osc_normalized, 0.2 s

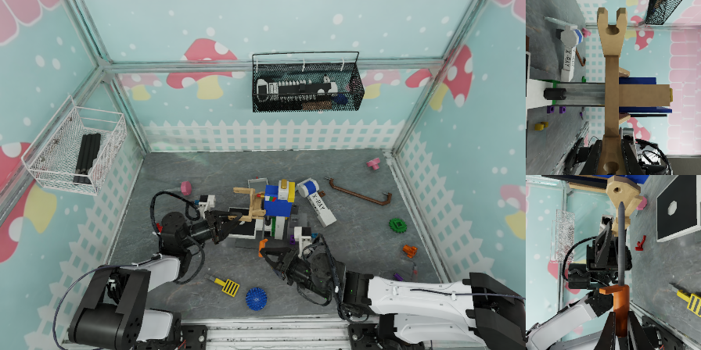R 168 36 211, 54 82 -20, -3 -22 -97, 13. L 286 117 194, 41 -91 -2, -1 -2 100, 20. Camera -121 48 892, 63 -1 -77, -1 -100 0

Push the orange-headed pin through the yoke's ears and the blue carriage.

[0.000, 0.000, 0.000, 0.000, 0.000, 0.000, 1.00, -0.007, 0.003, 0.008, 0.002, 0.004, 0.004, 1.00]
